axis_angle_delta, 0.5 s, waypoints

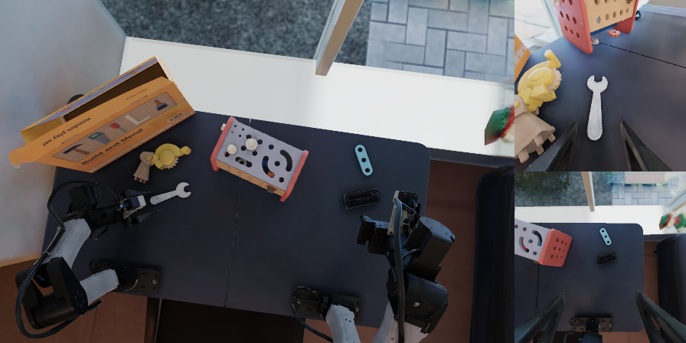R 270 -354 318, 49 1 -87, -1 -100 -1, 92. L 237 267 47, 39 -76 -52, -88 -47 2, 56. Camera 263 -65 1144, 10 2 -99, 13 -99 0

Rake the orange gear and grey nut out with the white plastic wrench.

left position: 0.8 0.3 -3.6; rotation: -0.11 -0.07 -0.99 2.0; gripper: 5.7
